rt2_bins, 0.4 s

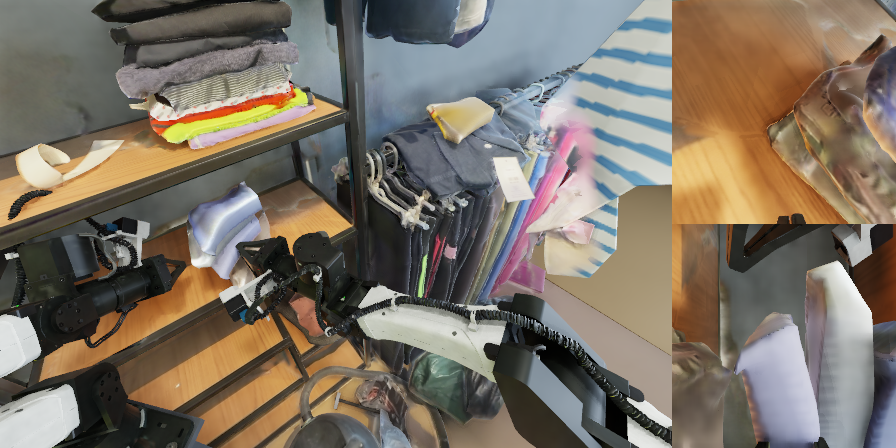R 289 312 112, 28 96 7, -3 -6 100, 19. L 256 455 83, 84 -1 -54, 19 -93 32, 2. Camera -4 25 477, 71 23 -67, 21 -97 -11

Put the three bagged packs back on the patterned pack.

0 128 128 111 123 130 128 255 128 128 128 128 128 128 252
